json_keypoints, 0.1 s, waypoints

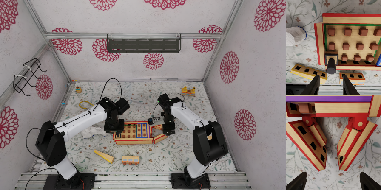R 270 -197 90, 2 1 -100, 100 1 2, 91. L 230 95 121, 0 0 -100, 2 -100 0, 39. Camera -130 -65 890, 63 1 -77, 0 -100 -1
{"right": {"points": [268.1, -198.0, 210.2, 214.8, -197.5, 89.4, 325.4, -196.5, 91.2]}, "left": {"points": [229.5, 94.9, 240.7, 230.6, 65.3, 120.7, 229.5, 124.4, 120.7]}}

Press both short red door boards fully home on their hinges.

{"right": {"points": [264.4, -198.9, 208.6, 210.0, -198.6, 87.9, 321.5, -198.2, 89.2]}, "left": {"points": [230.1, 94.6, 240.4, 230.8, 65.2, 120.4, 229.8, 124.0, 120.4]}}
